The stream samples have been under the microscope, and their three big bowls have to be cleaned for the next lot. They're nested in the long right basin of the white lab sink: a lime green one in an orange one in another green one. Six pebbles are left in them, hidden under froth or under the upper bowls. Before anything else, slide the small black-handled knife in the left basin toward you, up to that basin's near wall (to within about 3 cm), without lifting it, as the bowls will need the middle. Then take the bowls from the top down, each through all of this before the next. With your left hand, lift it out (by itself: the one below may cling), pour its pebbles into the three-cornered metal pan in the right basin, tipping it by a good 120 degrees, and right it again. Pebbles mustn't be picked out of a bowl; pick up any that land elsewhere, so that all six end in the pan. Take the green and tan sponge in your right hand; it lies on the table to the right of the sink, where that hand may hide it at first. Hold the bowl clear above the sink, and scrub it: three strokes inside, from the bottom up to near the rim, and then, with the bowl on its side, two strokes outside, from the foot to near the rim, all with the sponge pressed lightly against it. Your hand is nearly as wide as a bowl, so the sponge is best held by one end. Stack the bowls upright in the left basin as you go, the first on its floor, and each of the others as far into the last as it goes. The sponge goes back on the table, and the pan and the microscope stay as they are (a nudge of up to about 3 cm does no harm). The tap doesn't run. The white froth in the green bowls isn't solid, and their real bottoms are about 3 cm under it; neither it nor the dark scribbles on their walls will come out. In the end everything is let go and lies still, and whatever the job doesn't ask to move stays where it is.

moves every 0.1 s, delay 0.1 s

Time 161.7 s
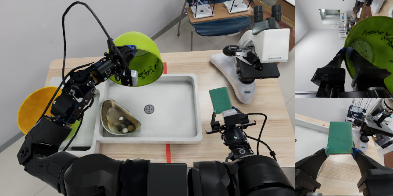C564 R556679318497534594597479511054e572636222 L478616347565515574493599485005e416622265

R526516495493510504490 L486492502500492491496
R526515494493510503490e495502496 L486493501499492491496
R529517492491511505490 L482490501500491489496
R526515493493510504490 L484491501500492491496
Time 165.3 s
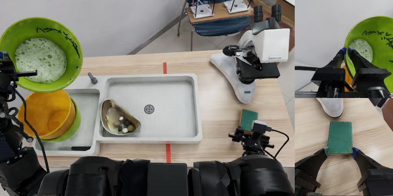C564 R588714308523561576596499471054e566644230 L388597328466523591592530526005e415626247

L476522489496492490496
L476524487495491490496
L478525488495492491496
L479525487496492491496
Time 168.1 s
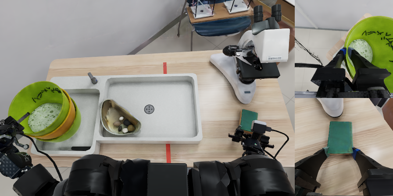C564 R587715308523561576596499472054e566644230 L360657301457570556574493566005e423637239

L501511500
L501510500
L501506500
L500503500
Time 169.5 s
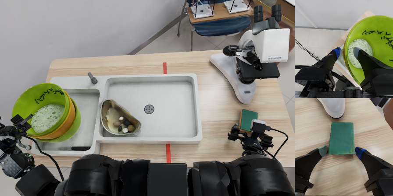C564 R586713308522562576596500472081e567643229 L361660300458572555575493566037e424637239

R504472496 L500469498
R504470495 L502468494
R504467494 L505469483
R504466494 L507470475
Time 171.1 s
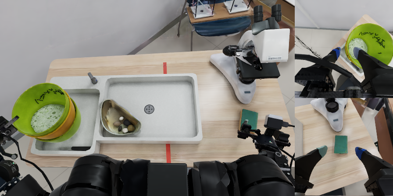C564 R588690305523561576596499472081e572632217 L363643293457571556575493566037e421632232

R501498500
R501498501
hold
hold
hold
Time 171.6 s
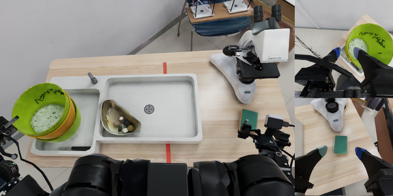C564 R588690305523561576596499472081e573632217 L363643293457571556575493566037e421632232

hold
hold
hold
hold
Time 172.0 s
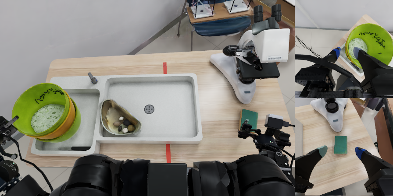C564 R588689305523561576596499472081e573632217 L363643293457571556575493566037e421632232

hold
hold
hold
hold
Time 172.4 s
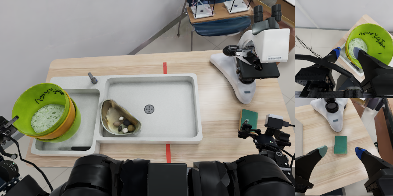C564 R588689305523561576596499472081e573632217 L363643293457571556575493566037e421632232

hold
hold
hold
hold
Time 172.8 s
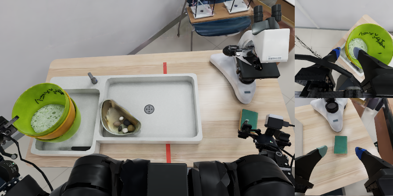C564 R588689305523561576596499472081e573632217 L363643293457571556575493566037e421632232

done
